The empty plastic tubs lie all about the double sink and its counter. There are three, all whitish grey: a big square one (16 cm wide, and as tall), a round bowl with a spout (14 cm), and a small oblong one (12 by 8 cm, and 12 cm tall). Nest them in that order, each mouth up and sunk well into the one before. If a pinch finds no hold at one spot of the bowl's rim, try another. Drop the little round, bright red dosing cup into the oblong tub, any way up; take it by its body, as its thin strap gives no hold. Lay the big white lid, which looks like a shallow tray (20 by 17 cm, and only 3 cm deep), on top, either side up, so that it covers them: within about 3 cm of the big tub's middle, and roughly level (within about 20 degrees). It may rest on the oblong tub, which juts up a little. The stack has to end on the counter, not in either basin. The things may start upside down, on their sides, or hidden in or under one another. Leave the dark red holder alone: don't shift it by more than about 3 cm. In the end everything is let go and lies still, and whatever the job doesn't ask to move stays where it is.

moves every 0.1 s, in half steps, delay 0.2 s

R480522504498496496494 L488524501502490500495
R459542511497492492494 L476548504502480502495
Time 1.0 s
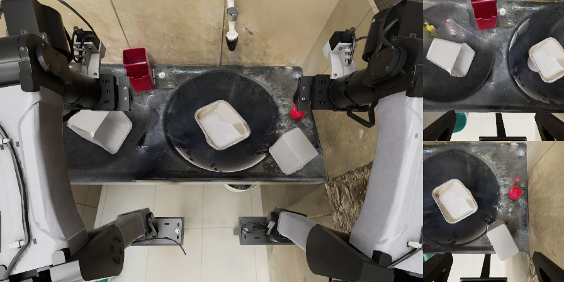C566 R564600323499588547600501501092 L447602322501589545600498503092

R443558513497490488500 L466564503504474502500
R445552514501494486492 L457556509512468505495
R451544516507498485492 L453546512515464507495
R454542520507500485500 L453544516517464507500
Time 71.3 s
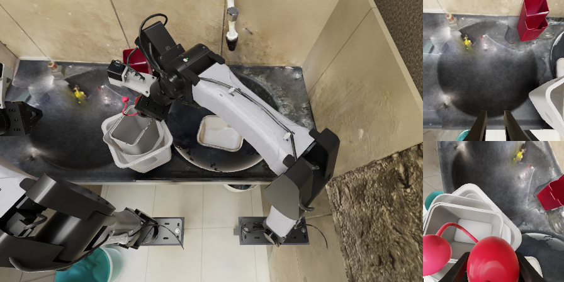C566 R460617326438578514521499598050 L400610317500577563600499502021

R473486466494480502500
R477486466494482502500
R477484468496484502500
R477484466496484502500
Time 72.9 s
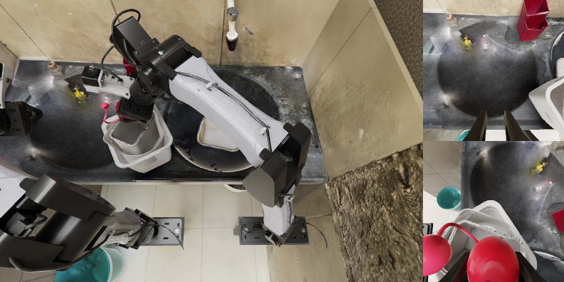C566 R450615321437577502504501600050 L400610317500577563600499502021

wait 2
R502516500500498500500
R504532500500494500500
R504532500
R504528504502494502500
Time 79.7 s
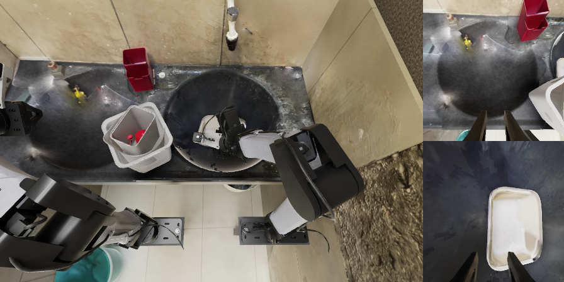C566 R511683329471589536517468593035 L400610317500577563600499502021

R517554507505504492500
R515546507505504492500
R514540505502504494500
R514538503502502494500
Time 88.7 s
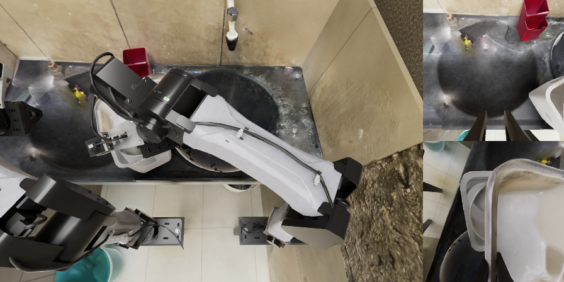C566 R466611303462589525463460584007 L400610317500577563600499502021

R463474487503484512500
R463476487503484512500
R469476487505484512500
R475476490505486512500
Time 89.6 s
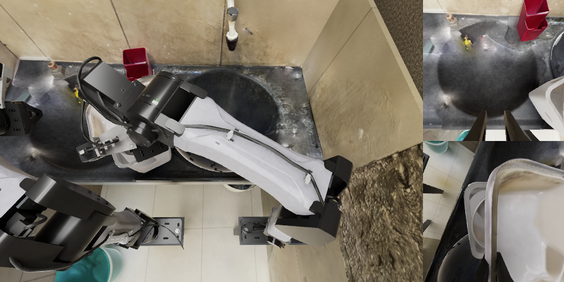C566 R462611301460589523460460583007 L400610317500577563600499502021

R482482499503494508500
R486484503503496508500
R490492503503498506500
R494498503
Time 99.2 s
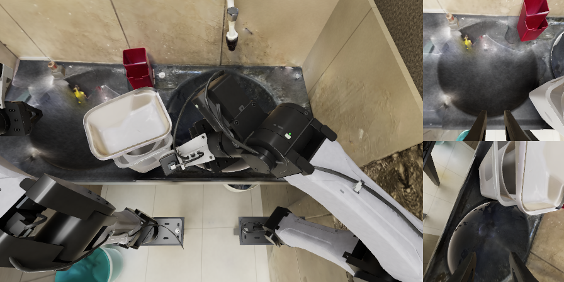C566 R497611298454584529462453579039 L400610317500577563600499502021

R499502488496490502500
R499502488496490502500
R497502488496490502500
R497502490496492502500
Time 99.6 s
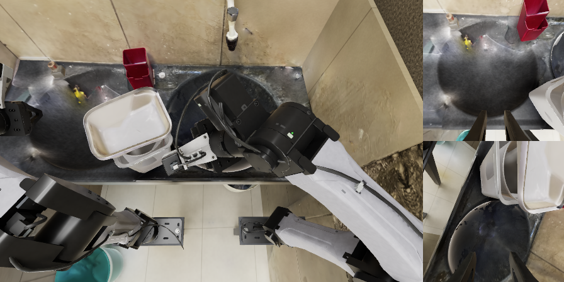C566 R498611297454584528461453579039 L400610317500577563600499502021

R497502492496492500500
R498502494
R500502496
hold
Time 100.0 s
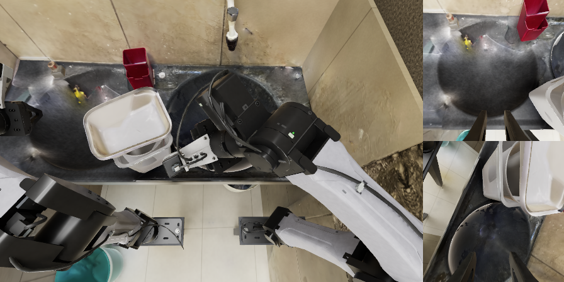C566 R498611296453585525459454579039 L400610317500577563600499502021

hold
hold
hold
hold
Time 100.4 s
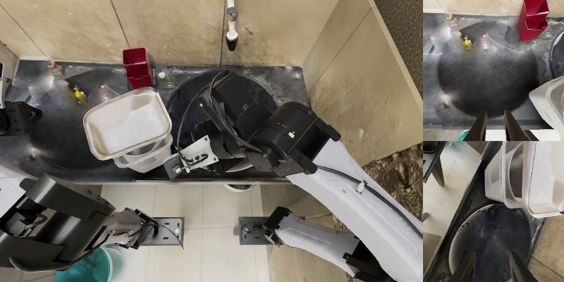C566 R498611296453585524458454578039 L400610317500577563600499502021

hold
hold
hold
hold
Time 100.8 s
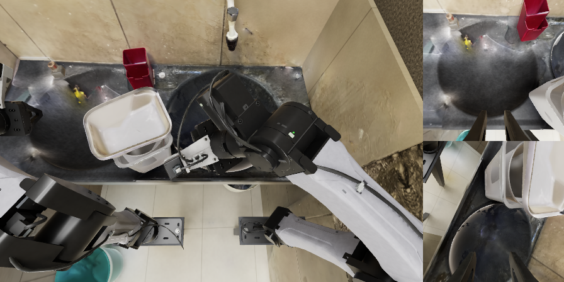C566 R498611296453585524458454578039 L400610317500577563600499502021

hold
hold
hold
hold
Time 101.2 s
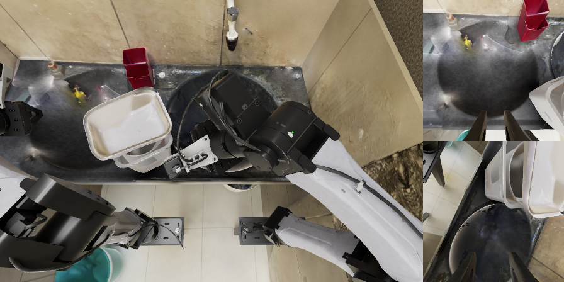C566 R498611296453585524458455578039 L400610317500577563600499502021

done
